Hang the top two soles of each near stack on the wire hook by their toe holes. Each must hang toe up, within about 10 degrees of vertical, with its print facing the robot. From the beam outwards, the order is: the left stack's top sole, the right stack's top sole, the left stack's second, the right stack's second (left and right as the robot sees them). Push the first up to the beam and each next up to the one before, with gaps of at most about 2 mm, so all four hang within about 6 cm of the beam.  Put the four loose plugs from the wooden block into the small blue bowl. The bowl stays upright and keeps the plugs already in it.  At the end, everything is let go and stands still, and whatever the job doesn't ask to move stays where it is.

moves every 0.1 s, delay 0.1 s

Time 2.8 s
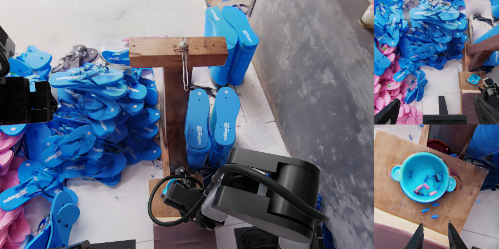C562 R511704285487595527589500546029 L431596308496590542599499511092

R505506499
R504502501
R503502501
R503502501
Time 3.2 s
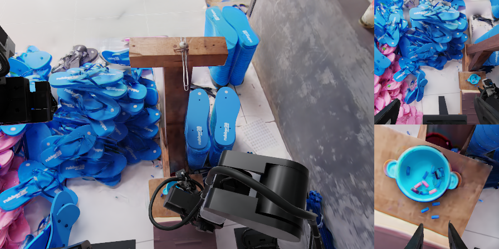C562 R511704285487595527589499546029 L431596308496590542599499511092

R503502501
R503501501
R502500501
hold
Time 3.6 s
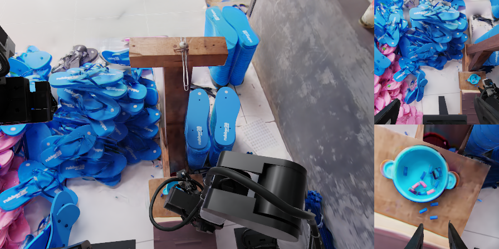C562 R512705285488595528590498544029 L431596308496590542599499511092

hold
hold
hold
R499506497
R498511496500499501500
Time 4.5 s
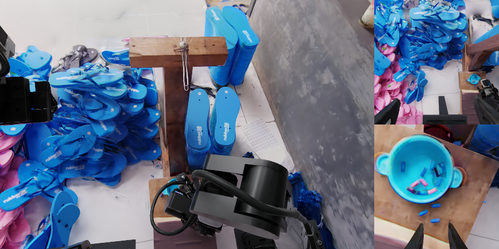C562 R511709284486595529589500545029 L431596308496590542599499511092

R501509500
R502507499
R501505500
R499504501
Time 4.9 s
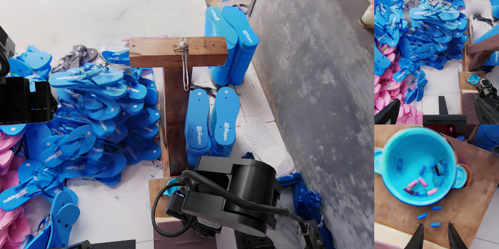C562 R512712283486595529589499545029 L431596308496590542599499511092

R498503501
R498502501
R497500501
R496500501
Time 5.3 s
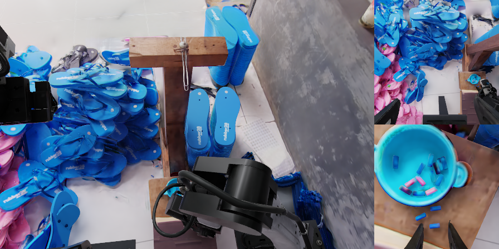C562 R512713283486595529589499545029 L431596308496590542599499511092

R496500501
R497500501
R496499502
R497499502
R497499501
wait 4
R500500500500501501495
R500500500500500501495
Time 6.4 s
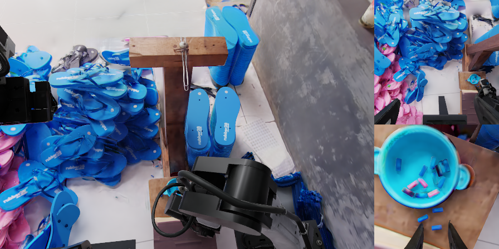C562 R511712284485595529589500545025 L431596308496590542599499511092

R500500500500500501494
R502501500500500500494
R502501499500500500494
R503501499500500499494
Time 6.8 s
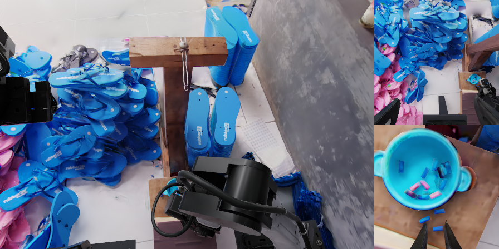C562 R510712284484594530589501545018 L431596308496590542599499511092

R503501499500500499494
R503501499500500499494
R503501499500500499495
R503501499500500499495
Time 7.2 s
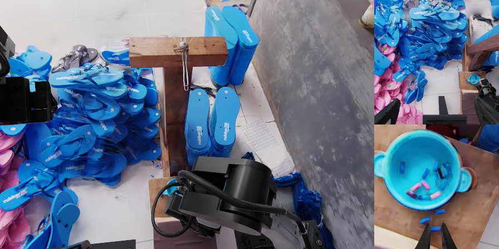C562 R510712284484594530589501545012 L431596308496590542599499511092

R502501499500500499495
R502501500500500499495
R502495500500500499507
R502489500
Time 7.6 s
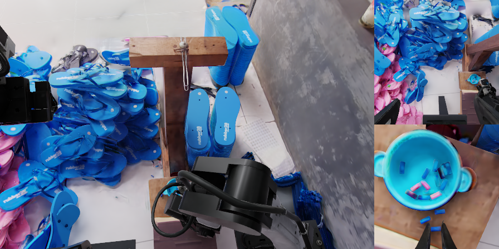C562 R510712284484594530589501545012 L431596308496590542599499511092

R500481500
R495474502
R486469506502502505500
R483467509502503506500
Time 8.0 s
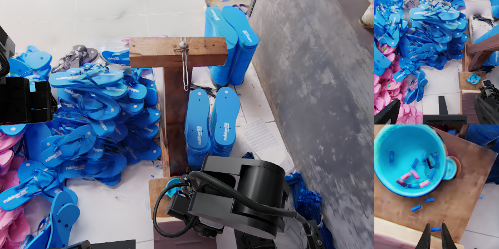C562 R514707283490595528590496544012 L431596308496590542599499511092

R476474519503511506500
R467481528504517506500
R468486527504516507500
R474492525504515506500
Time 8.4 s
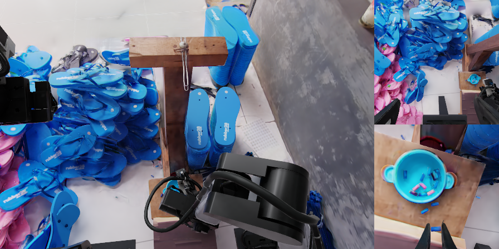C562 R507702288490594532594498534012 L431596308496590542599499511092

R484500521503515503500
R484503521502514502500
R483501521503513503500
R485499520503512503500
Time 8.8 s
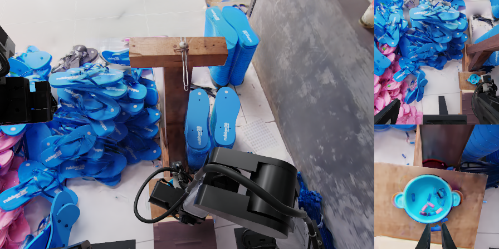C562 R503704293495594534598497522012 L431596308496590542599499511092

R489497515502509502500
R492500511502506502500
R493502509501504502500
R493505508501503502500
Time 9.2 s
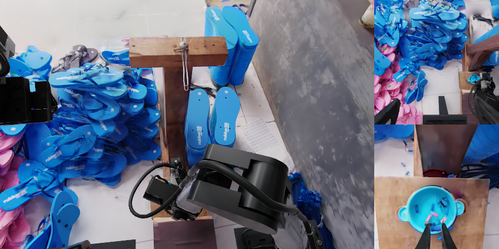C562 R503705294498594535598496517012 L431596308496590542599499511092

R491504509501503503500
R490504510502503503500
R491502509502503503500
R491499509502503503500
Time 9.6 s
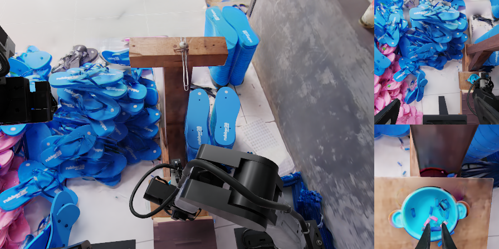C562 R503708294498594535599496516012 L431596308496590542599499511092

R491497508501502503500
R491496508501502503500
R492496508501501503500
R492496508501501503500
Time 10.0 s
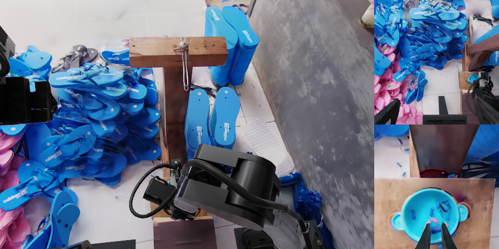C562 R502708295498593536599497515012 L431596308496590542599499511092

R493497506
R495498503
R497498502
hold
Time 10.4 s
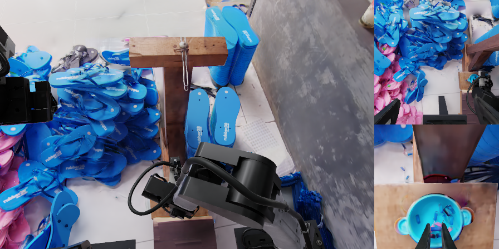C562 R501707296496593536599498514012 L431596308496590542599499511092

hold
hold
R498499500
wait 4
R499492499500500500514
R499484499500500500505
R499478498501503501500
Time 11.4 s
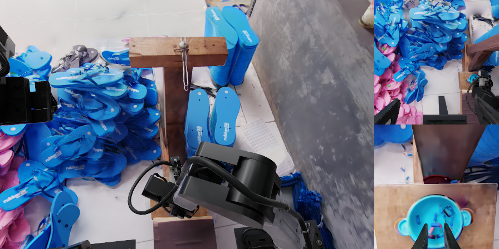C562 R502707296498593536599497514021 L431596308496590542599499511092

R497475497502506502500
R501484493504513502500
R503491489505519501500
R503495487507523501500
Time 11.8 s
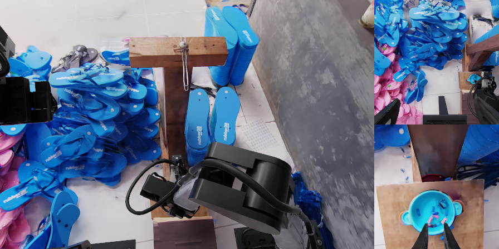C562 R503702294501593537600496506017 L431596308496590542599499511092

R504497488508526502500
R506500488508527502500
R510503487508528501500
R511504486508528500500
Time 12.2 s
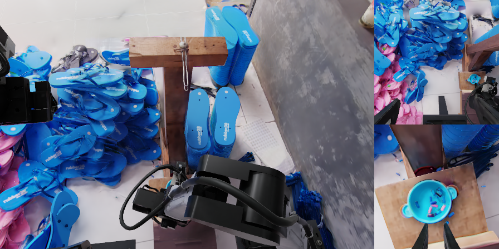C562 R503700290510591540598496483017 L431596308496590542599499511092

R510504486509527501500
R507503491508521502500
R507507495506515501500
R507509498505510499500
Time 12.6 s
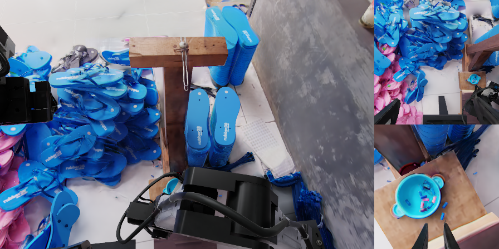C562 R504701286518589542592500461017 L431596308496590542599499511092

R508510497503507498500
R508510496503506497500
R508510496503505497500
R507511495503505497500
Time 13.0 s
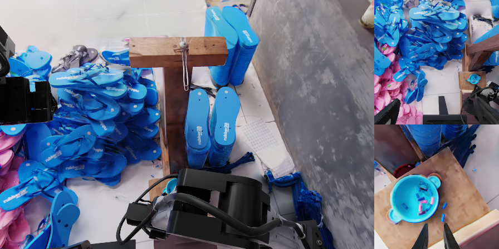C562 R505704286521588542590500456017 L431596308496590542599499511092

R508509496502504497500
R507505497502502497500
R507503498502501497500
R508503498502501497500
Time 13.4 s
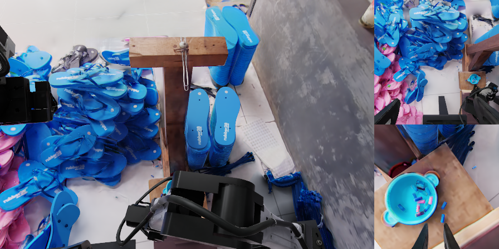C562 R505705286522588542589500455017 L431596308496590542599499511092

R508503498502501497500
R508503498502501497500
R506502498501500497500
R504501499
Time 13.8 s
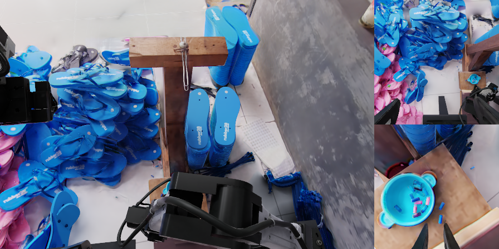C562 R506706285524587543589498454017 L431596308496590542599499511092

R502500500
hold
hold
R502505499
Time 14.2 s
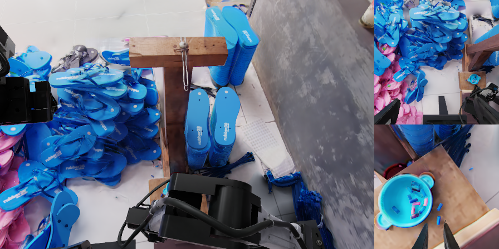C562 R506706285524587543589498454017 L431596308496590542599499511092

R503509499
R503511499
R501510499
R501509499
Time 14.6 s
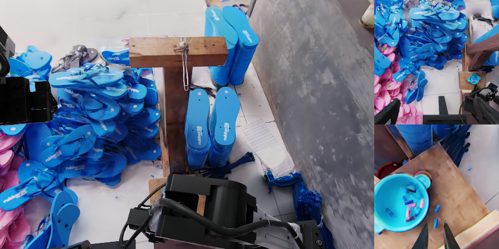C562 R508709285526586543589497454017 L431596308496590542599499511092

R500509499
R499507500
R499506500
R497506501
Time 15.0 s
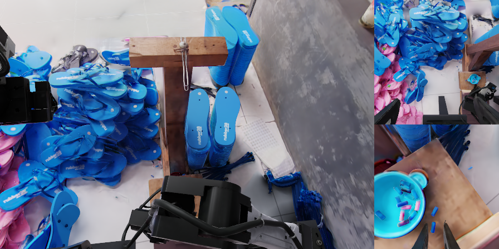C562 R508711285526586543589496454017 L431596308496590542599499511092

R497504501
R497502501
R496501501
R496500501
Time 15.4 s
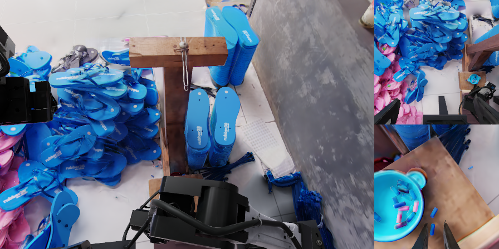C562 R508712285526586543589496454017 L431596308496590542599499511092

R496500501
R497500500
R498500500
hold
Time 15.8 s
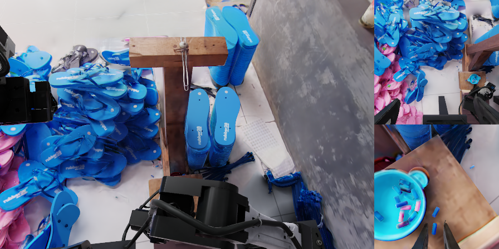C562 R508712285525587543589497454017 L431596308496590542599499511092

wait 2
R500500500500500501495
R500500500500500501495
R501500500500500500494
R502500499500500499495
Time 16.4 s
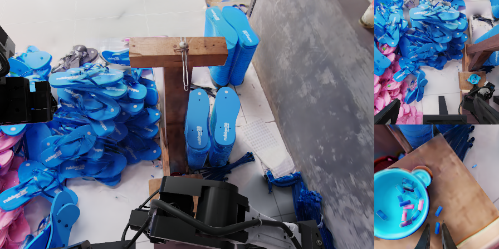C562 R507712285524587544589498454010 L431596308496590542599499511092

R502500500500500500495
R501500500500500500495
R502500500500500500495
R502500500500500499495
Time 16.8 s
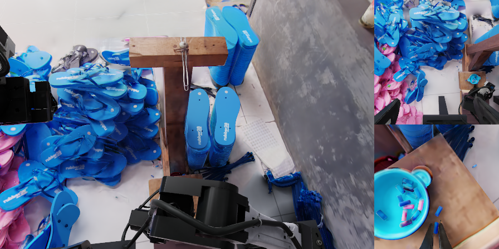C562 R507712285524587544589498454005 L431596308496590542599499511092

R502500500500500499495
R501494498499500500507
R501488497
R500481496498501500500
R496474497
R490470500499501504500
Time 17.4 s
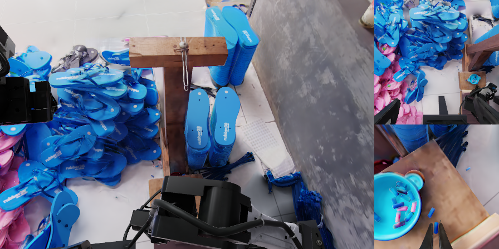C562 R509709284527586543589495454005 L431596308496590542599499511092

R490470502499501504500
R488478514499502504500
R485486524500503503500
R486491522500502502500
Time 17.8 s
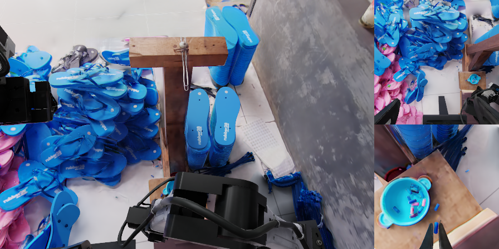C562 R506702288526587542587498451005 L431596308496590542599499511092

R485496522
R488500520500500500500
R490502522
R492504519
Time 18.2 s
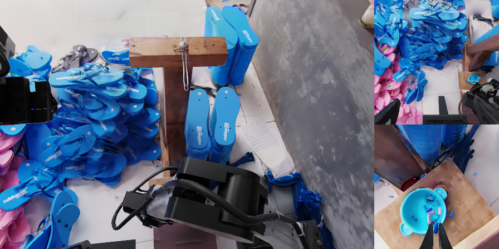C562 R503702294524587542586500450005 L431596308496590542599499511092

R495504515501499498500
R496505510
R498507508
R497508507
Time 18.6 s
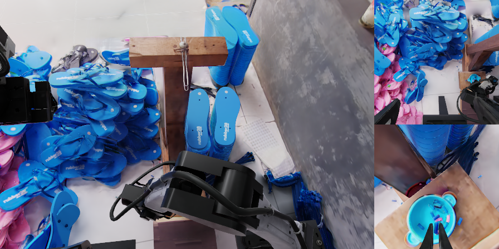C562 R502704296526587542587499450005 L431596308496590542599499511092

R497509507
R496509507
R496506507
R497503506
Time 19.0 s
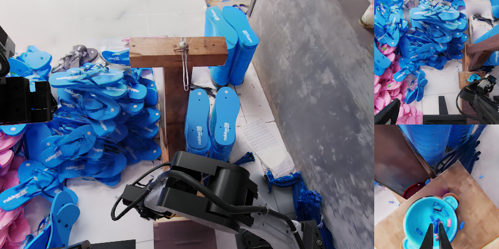C562 R502706296526587542587498450005 L431596308496590542599499511092

R496501506
R496501506
R496501506
R497501506
R498501504
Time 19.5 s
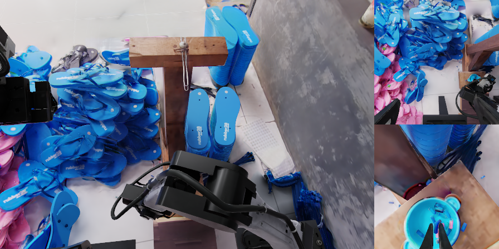C562 R502707297526587543587499450005 L431596308496590542599499511092

R499500502
hold
hold
hold
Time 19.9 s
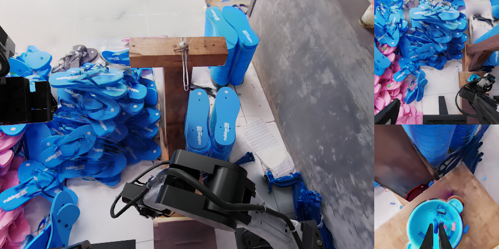C562 R501707298526587543587499451005 L431596308496590542599499511092

hold
R500493500500501500518
R500485500500501500518
R497480499500501501510
R491475499
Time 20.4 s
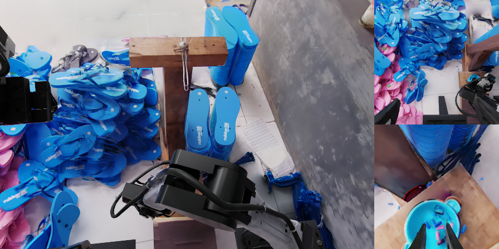C562 R503705297529586542587495451023 L431596308496590542599499511092

R475478493501502505500
R464484487501504506500
R467490487501504506500
R474498483501504504500
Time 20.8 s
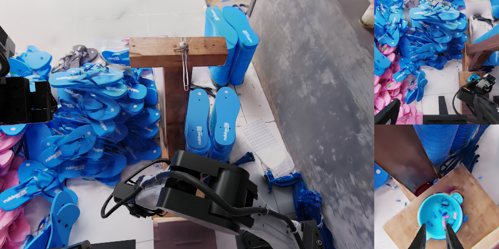C562 R494700296526586544586499450023 L431596308496590542599499511092

R484504482499505501500
R484505482499505502500
R483503483499505503500
R489502486498504502500
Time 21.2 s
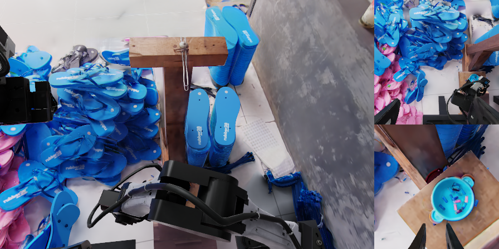C562 R488701293527586544585500448023 L431596308496590542599499511092

R494506488498503502500
R497509489498503502500
R498510489498503502500
R496510489498502503500
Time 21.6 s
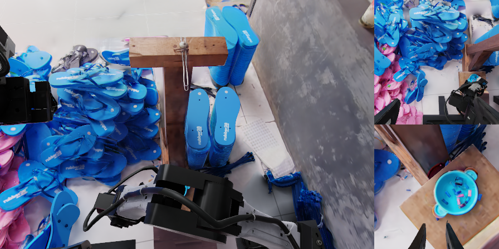C562 R488702292528586544584499446023 L431596308496590542599499511092

R494510490498502503500
R495510490498502502500
R496509490498502502500
R497506490498502502500
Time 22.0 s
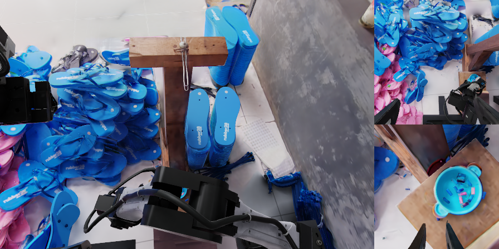C562 R487705292528586544584500446023 L431596308496590542599499511092

R497503491498501502500
R497502491498501502500
R497502491498501502500
R497502491498501502500
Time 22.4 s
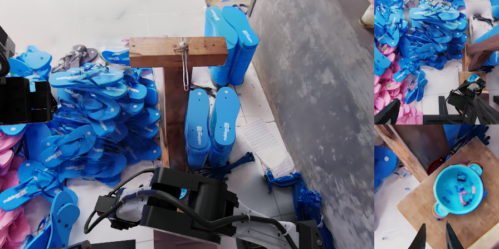C562 R487705291527586543584501446023 L431596308496590542599499511092

R498502493
R499501496
R501501498
hold
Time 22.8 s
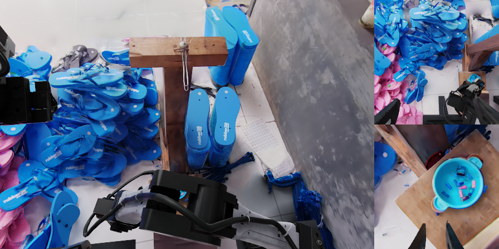C562 R486706290526587542584501445023 L431596308496590542599499511092

hold
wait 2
R503505502
R505509504499500498500
R507511504499500497500
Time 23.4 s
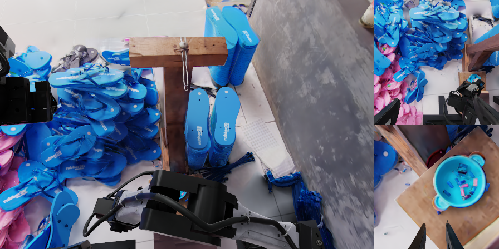C562 R485706290525587542583503445023 L431596308496590542599499511092

R508512505499500497500
R506509507
R506508508499499498500
R509508509499499497500
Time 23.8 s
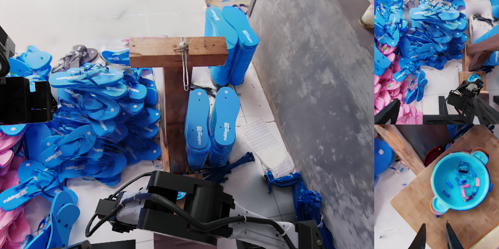C562 R486709290525587542583502445023 L431596308496590542599499511092

R510508508499499496500
R509508506499499496500
R507508505499499497500
R505506505
